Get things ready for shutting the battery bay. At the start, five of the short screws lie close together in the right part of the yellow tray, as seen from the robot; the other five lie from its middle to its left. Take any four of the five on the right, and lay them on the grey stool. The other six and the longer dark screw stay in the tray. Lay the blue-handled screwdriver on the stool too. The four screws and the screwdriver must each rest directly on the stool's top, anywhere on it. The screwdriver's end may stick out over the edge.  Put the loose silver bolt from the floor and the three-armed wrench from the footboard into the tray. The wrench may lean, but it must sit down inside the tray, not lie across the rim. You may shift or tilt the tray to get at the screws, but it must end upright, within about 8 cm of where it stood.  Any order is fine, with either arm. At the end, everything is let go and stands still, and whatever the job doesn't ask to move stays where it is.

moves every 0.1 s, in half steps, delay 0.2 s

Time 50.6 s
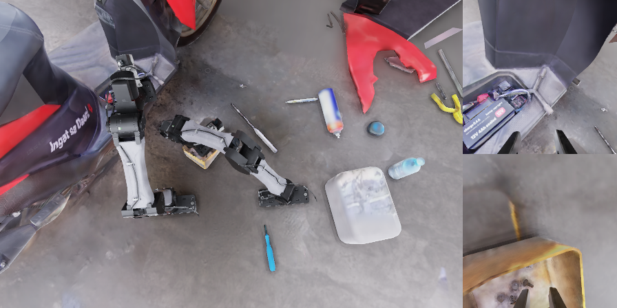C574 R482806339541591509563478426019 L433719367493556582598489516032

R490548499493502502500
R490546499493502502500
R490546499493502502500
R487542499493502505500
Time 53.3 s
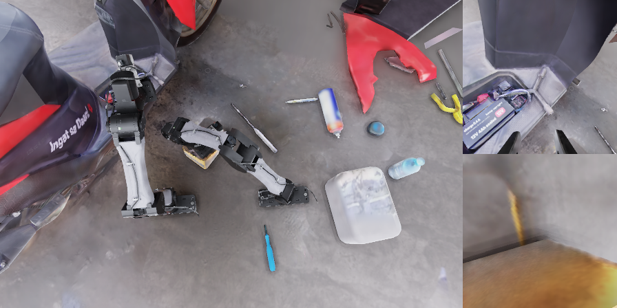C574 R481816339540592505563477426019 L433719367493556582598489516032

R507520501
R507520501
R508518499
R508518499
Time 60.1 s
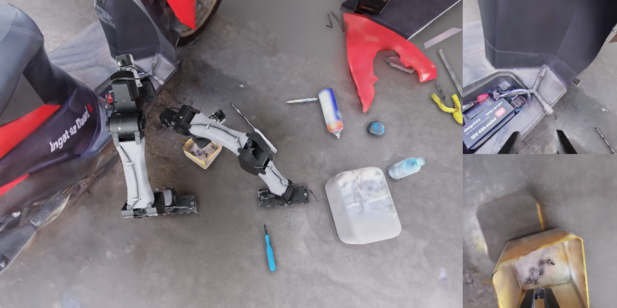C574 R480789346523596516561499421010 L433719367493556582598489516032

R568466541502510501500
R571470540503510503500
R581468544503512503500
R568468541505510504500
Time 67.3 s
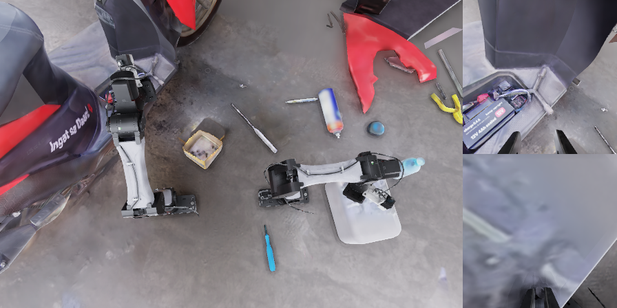C574 R612779283520592467439486422010 L433719367493556582598489516032

R584492501506504463500
R584492501506504463500
R584492501506504463500
R584492501506504463500
R584492501506504463500
R584492501506504463514
R585490500506504463513
R585490503507504461508
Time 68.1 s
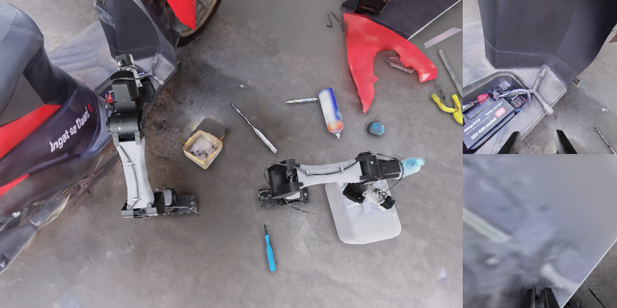C574 R611780283520592467438485423015 L433719367493556582598489516032

R590490509509502460500
R590490509509502460500
R590490509509502460500
R587464512509502460500
R582436516509502460500
R581418544511496460495
R573406571514488456495
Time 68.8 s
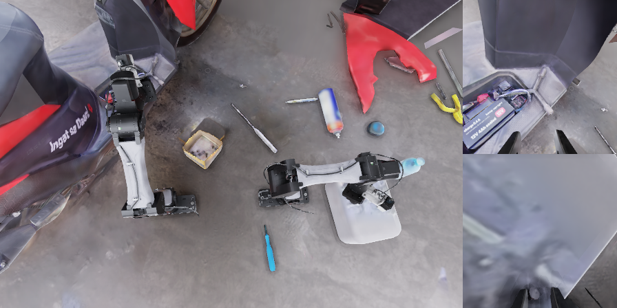C574 R612779282519592466438485423022 L433719367493556582598489516032

R558428595517484459495
R548454603517482465500
R549466587519488466500
R549466590522490466500
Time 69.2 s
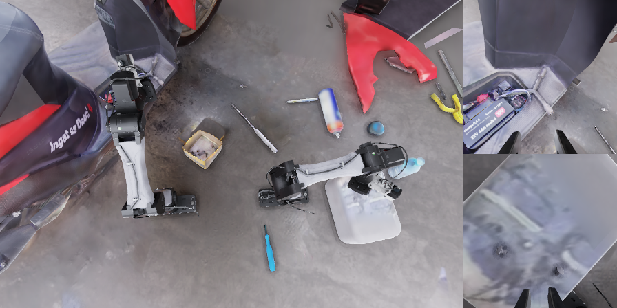C574 R614771292528592471446490416017 L433719367493556582598489516032

R548466597525490466500
R546466596525490466500
R541466602527488465500
R534464607530488465500
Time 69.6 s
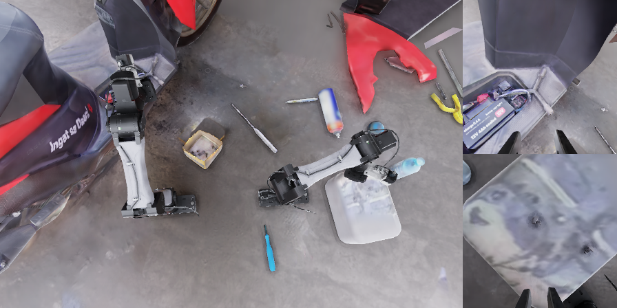C574 R612771303531592476455492411017 L433719367493556582598489516032

R534464601530490468500
R527464603532490469500
R522464609535488472500
R522464606535490472500
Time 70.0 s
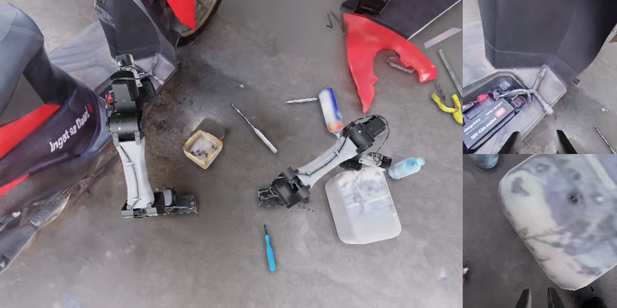C574 R609771313535592482464495407017 L433719367493556582598489516032

R513466610535488475500
R507466614537488476500
R508466610535490478500
R504466612537490479500
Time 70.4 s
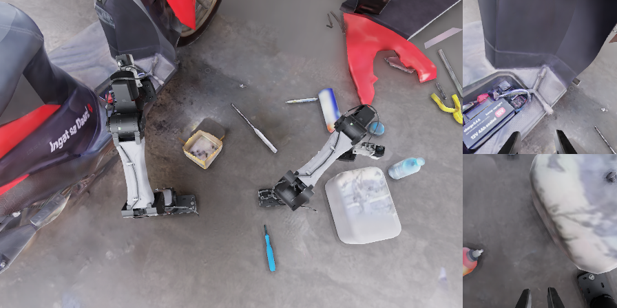C574 R604771323537592488474498403017 L433719367493556582598489516032

R497466614537490482500
R496468611536490483500
R490468613534490485500
R484472616532490488500
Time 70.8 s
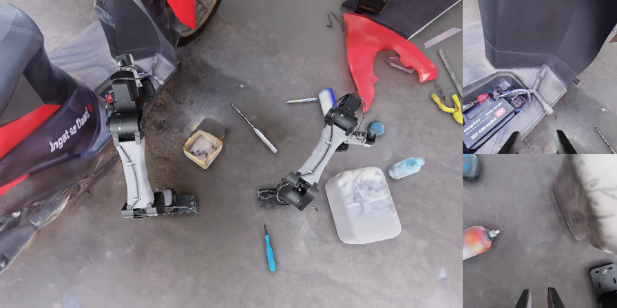C574 R598772333538592495484501401017 L433719367493556582598489516032

R482472612532490488500
R478474611530490489500
R472476611530490489500
R470476611531490492500
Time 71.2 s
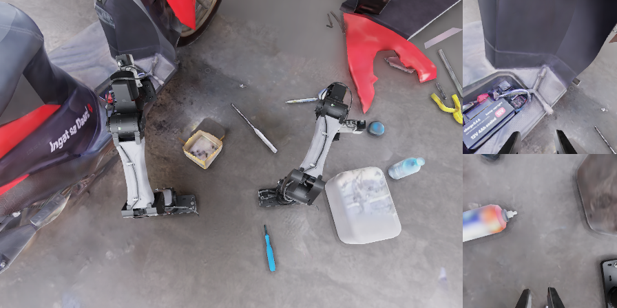C574 R591772342537593498494500400017 L433719367493556582598489516032

R464480612529490491500
R458480609528492492500
R454482608528490492500
R449484604527492494500
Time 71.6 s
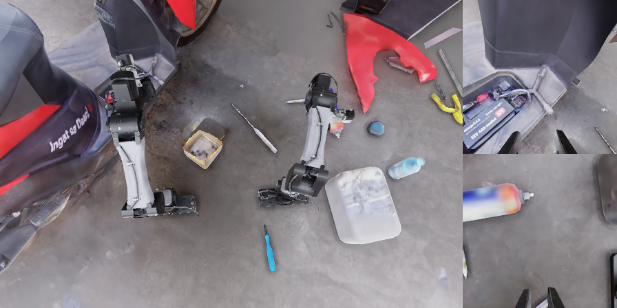C574 R582773351536593500504498400017 L433719367493556582598489516032

R445486600527492494500
R440488599527490494500
R435490597527490494500
R430492593527490494500
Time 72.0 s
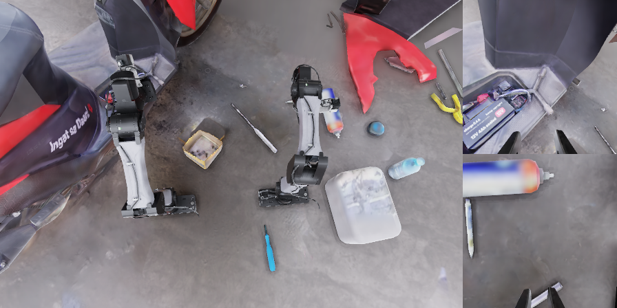C574 R572775358536593501514495401017 L433719367493556582598489516032

R426494592525490495500
R447490579527496497500
R446492575527496497500
R436494571527494497500
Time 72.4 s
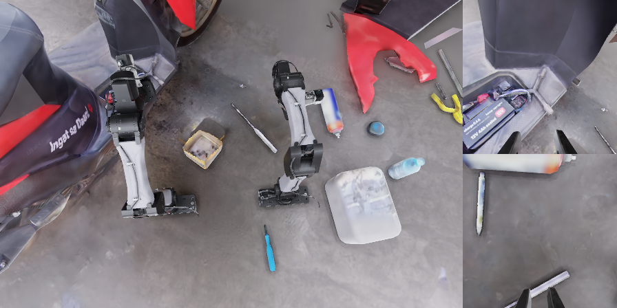C574 R560777364538593502523492403017 L433719367493556582598489516032

R416498575525490498500
R433498571527494500500
R432498566526496501500
R426498560526494501500
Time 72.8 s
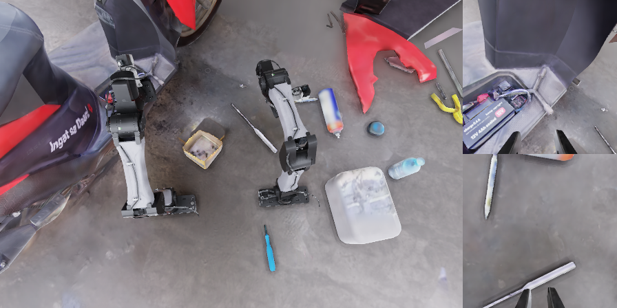C574 R550779367540592503531490405017 L433719367493556582598489516032

R407500562526490501500
R423500555524492503500
R425502546523494501500
R422500538523494501500
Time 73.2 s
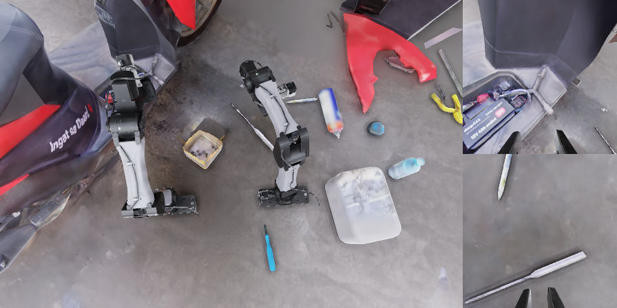C574 R539780370540591506537490408017 L433719367493556582598489516032

R406502535521490500500
R421502532520492501500
R427502524517492502500
R425500517519492503500
